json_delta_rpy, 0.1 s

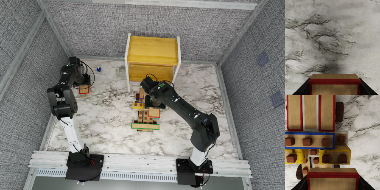R 299 -68 151, 20 0 -98, 0 -100 0, 63. L 487 407 42, 25 4 -97, 19 -98 1, 63. Camera -91 0 981, 48 0 -88, 4 -100 2

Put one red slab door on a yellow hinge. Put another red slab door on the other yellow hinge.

{"right": {"position": {"x": 0.6, "y": -0.2, "z": 0.2}, "rotation": {"roll": 0.2, "pitch": 0.0, "yaw": -0.2}, "grip": 0.24}, "left": {"grip": 0.25}}
